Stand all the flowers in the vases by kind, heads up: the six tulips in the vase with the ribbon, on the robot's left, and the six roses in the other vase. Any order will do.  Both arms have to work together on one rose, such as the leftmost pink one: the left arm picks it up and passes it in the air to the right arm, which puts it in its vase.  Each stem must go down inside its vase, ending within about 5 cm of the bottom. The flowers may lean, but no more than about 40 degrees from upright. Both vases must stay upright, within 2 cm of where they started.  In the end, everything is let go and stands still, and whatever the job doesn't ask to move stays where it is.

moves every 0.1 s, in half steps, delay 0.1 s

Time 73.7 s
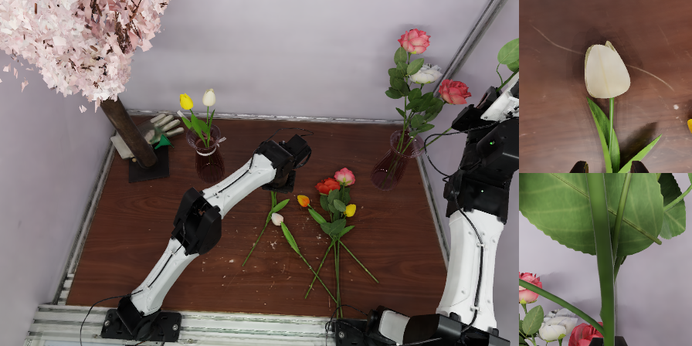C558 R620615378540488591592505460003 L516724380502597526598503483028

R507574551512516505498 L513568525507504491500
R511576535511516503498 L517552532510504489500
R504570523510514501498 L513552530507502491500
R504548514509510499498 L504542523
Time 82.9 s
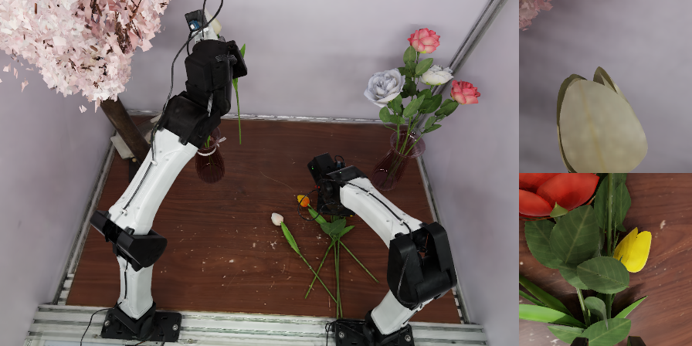C558 R563717358531592523594473479022 L480610408497504600595468504002

L504508502
L504508502
L504508502
L504508502
L504508502
R503512498496500500500 L497508506500500504498
R505522497491498501500 L492508510503498510498
R511548496487498501500 L475506517509494520498
R518572494482496501500 L457490521518490527498
R525590499484496500500 L442478523527488530498
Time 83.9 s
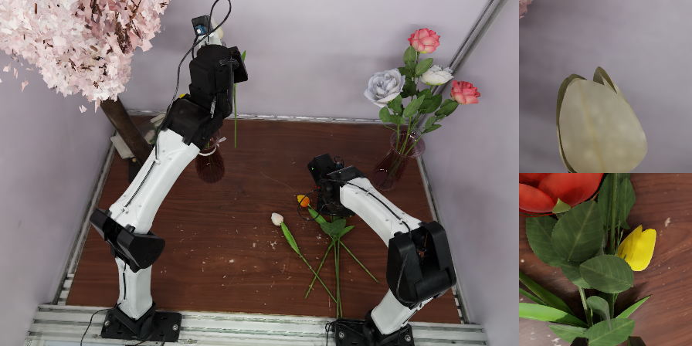C558 R564719358530593520594474480022 L479616410496506600597476505002

R526592508489496502500 L436470522532488530498
R521580516 L445482516530492524498
R515568521 L455496515529494518498
R509548520 L469518507523498507498
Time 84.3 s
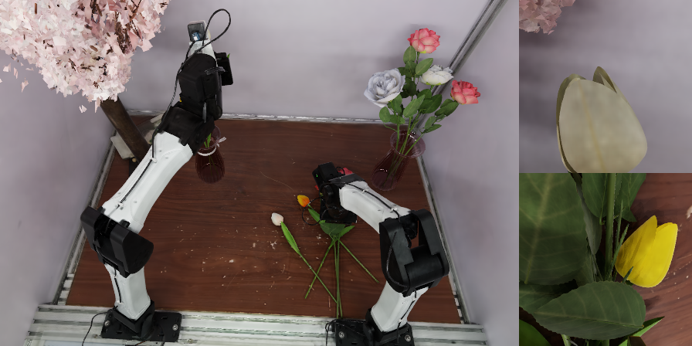C558 R568732357530594514594473482022 L469620415489499599599493511002

R506534518 L478532502519500500498
R504522511 L486516496519502496498
R506518506 L486516492518502492498
R505516501 L482520490517500490498
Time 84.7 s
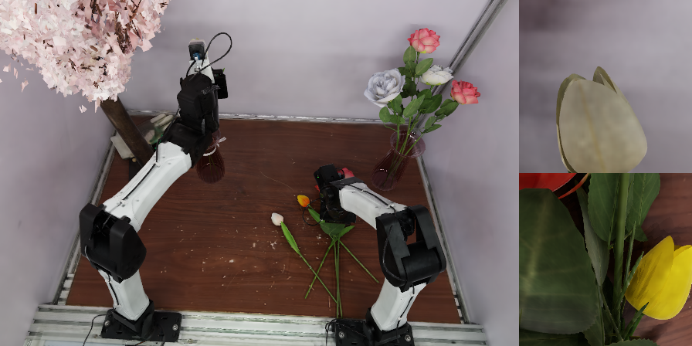C558 R568736359529594516595474482022 L466632416488496599599497512002

R505516497 L480522486514500489498
R507516496 L474530488515498486498
R507516496 L469536486515496482498
R507514496 L466534485515494482498
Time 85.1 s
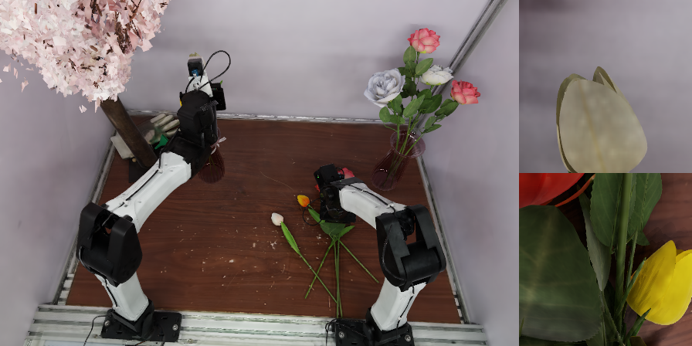C558 R568736360529594516595474483022 L464642415487495599599496513002

R503508498497500499478 L463536485514492480498
R502504499499500498478 L460536484515492477498
R494504501499500503492 L459534482515490477498
R490506503 L459538482514488476498
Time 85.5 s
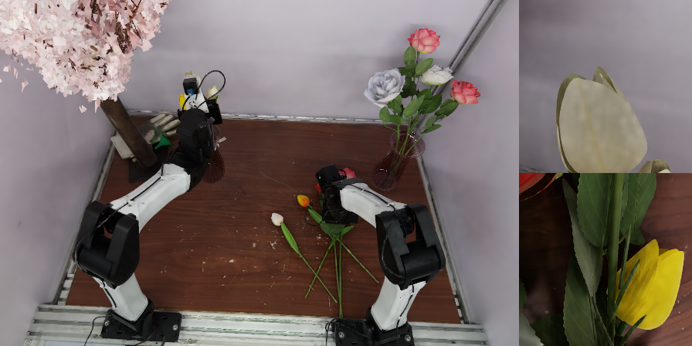C558 R571737359532594515594471483003 L460654413484496599598491516002

R490506503 L462542483514488476498
R489506502 L466536485512488477498
R491492505 L468540489511488479498
R492480510 L472544491511490479498
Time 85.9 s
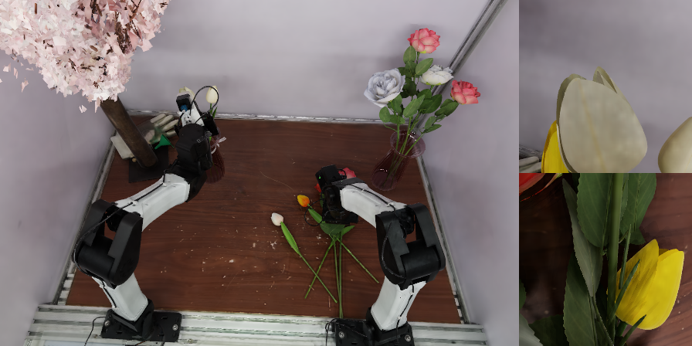C558 R571737359532594515594471483003 L455663410479496598597484520002

R492450514502498503498 L478542494509492483498
R493422520505498504498 L484538500505494488498
R501414518507500500498 L489528504504494491498
R509398504511498496498 L491522505503496494527
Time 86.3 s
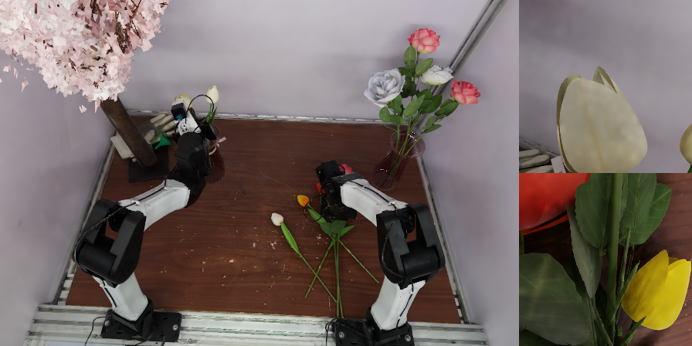C558 R568734362527595516595476483003 L453667409476494597595478522002

R513384490515498494498 L494524506501496495527
R516370488521496492498 L494526506500496496519
R519364484527496491498 L496526498
R519366482532496491498 L499524491
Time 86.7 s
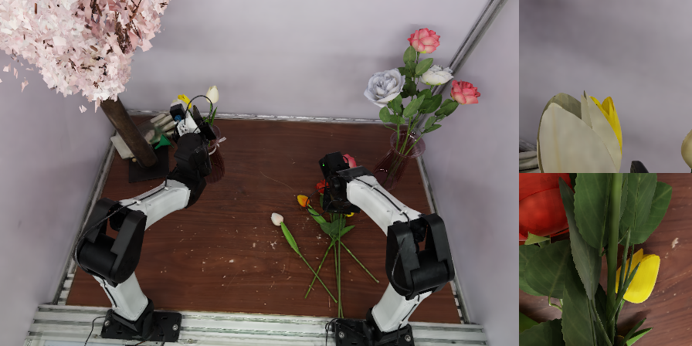C558 R568722362525594522596479482003 L453666408475493597594476522028

R520370479535496489498 L503524482
R521402481527498486498 L504516486
R523408477526500485498 L508504467
R526408473528500484498 L514490450
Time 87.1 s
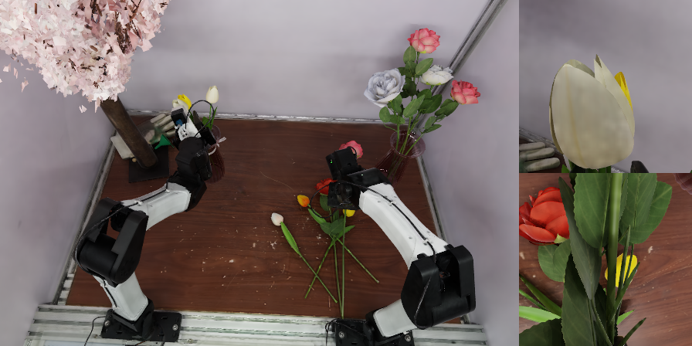C558 R567706361522591536597483482003 L452670407474496596594477524028

R527394470533500485498 L516486433504500495500
R527404475530502487498 L512480449506498494500
R526402478531502486498 L510492454501496495500
R528404476531502486498 L515508454497496495500
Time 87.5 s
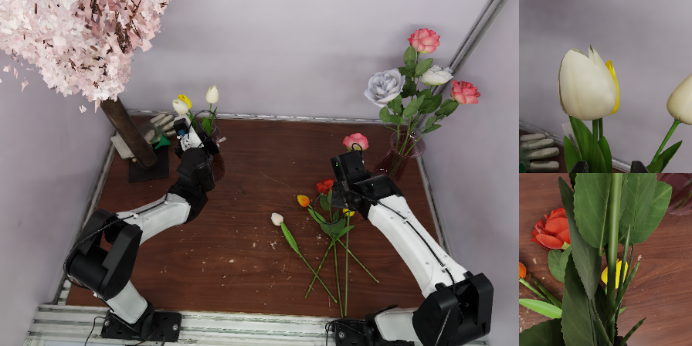C558 R567695359522585547597485482003 L456669398476495597595477523028

R526390473536500486498 L519524442491496496500
R526402478532502488498 L516520456492498495500
R526398478534504487498 L516532468487496494500
R526394478535504489498 L517550474480494493500
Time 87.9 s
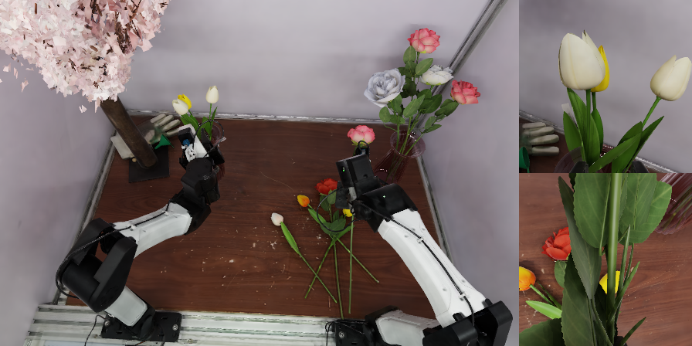C558 R567685356522579558597486483003 L460670391476498597594476523028

R525378476540504488498 L523568472473494493500
R527388479536504490498 L519556477478496494500
R528382481540506493498 L518558480475496494500
R532384479540506493498 L521562481473494490500
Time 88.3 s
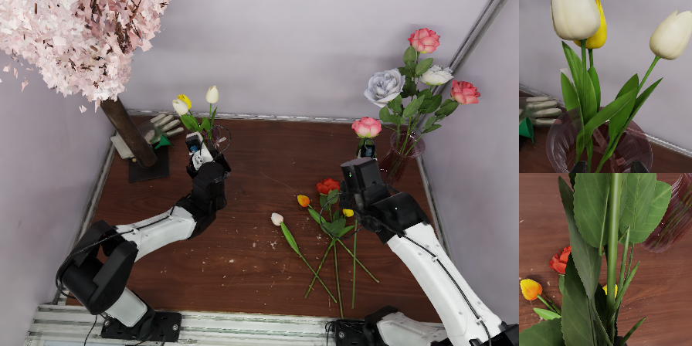C558 R567675354521571567598487483003 L464678388476509597594477526028

R528372476544504492498 L529570478469494491500
R538360482551504493498 L538576478465494488500
R549354489555504495498 L537590476462494490500
R553366494553506494498 L531598477461492493500
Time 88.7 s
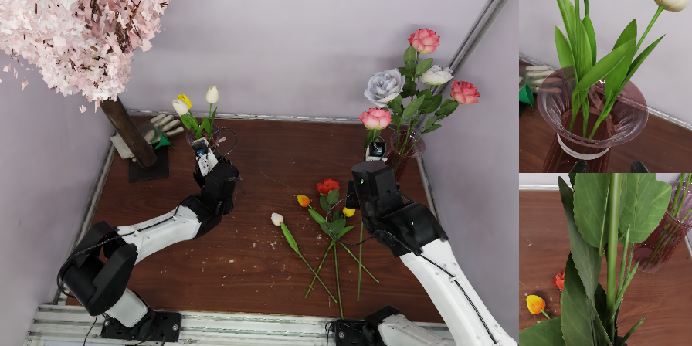C558 R568663352520560577598488484003 L469685385477523594593476529028

R563372504554506496498 L530608475459492497500
R566376510554502496498 L531608474457492495500
R564386511552500497498 L531598474462494495500
R557392510552496497498 L535592470461496493500
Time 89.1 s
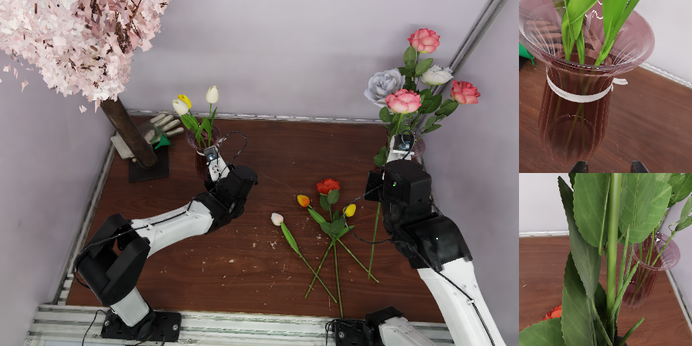C558 R577650354522544587598490480003 L475697382476541588591479535028

R552392513552492497498 L540588462459496494500
R548394511549492497498 L541580464461496493500
R546386510551490495498 L548570455459496494500
R542382508555488495498 L552562446457494495500
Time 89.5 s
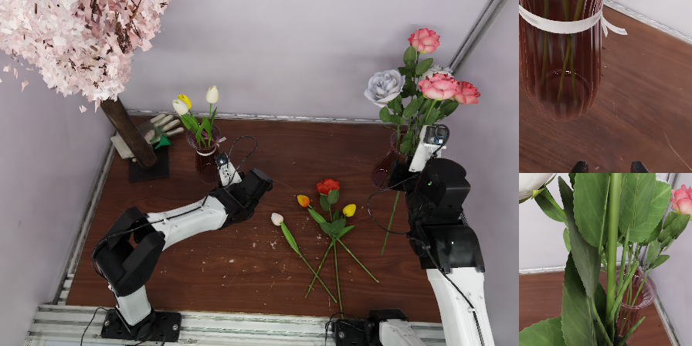C558 R588641358522529593598494479003 L482707378479556580590480538028

R540386504553490494498 L552552446459494497500
R538386505553490494498 L554548438458494499500
R536384506554488493498 L548546432454494501500
R535388505553490494498 L544544432457494502500
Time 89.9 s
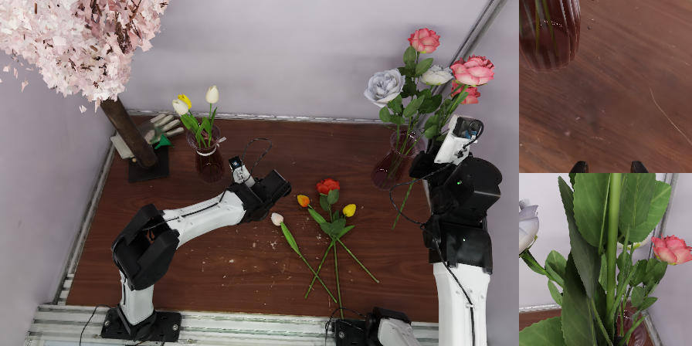C558 R597631362519511597598498481003 L494710372483569570590481540028

R539388503553490494498 L546542429455494503500
R537384499555490495498 L547542426454494504500
R536384497553492494498 L544540430456494505500
R532386495553492494498 L544542425455494506500
